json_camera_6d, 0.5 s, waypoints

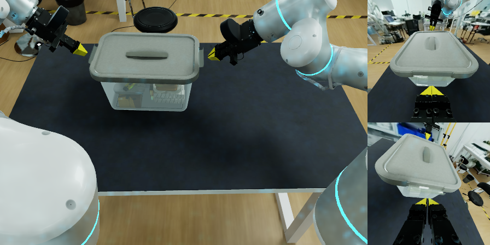R 88 -212 1000, -71 28 65, 3 -90 43, 0. L -327 -225 1005, 70 48 53, -3 76 -65, 0. Camera 795, 1 -65 -76
{"right": {"position": [0.088, -0.212, 1.000], "rotation": [-0.705, -0.328, -0.629, 0.034, -0.902, 0.431], "gripper": 0.000}, "left": {"position": [-0.327, -0.225, 1.005], "rotation": [0.714, -0.436, -0.548, -0.033, 0.761, -0.648], "gripper": 0.000}}

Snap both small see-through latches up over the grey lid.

{"right": {"position": [0.075, -0.206, 1.007], "rotation": [-0.705, -0.327, -0.629, 0.035, -0.902, 0.430], "gripper": 0.000}, "left": {"position": [-0.314, -0.219, 1.011], "rotation": [0.712, -0.441, -0.546, -0.030, 0.758, -0.651], "gripper": 0.000}}
